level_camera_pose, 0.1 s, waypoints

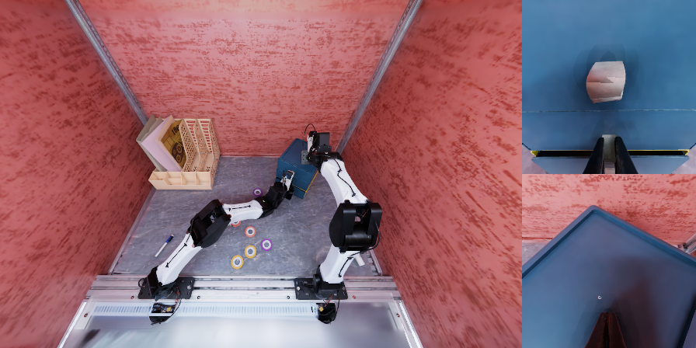R 235 562 578, -1 66 75, 100 -1 2, 0. L 158 677 502, 54 23 81, 83 1 -55, 8. Camera 797, 1 77 63, 100 -1 0
R559641394499566575600499502000 L539669376554523581583501445008

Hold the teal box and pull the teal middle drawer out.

R559643393499569572600500502000 L537670372553522582584501445000
